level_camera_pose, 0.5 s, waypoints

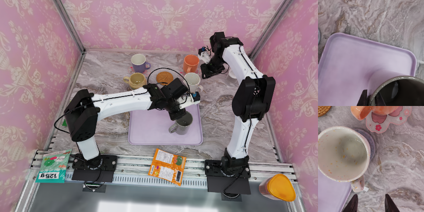R 245 689 571, -10 98 20, 91 0 43, 34. L 110 698 362, 54 83 13, 24 -1 -97, 11. Camera 841, 0 87 49, 100 0 0
R561672393490598520591500543034 L527674341554583513524499403011

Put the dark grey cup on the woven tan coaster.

R572663380488592537595499532035 L522673361550582526547500412000
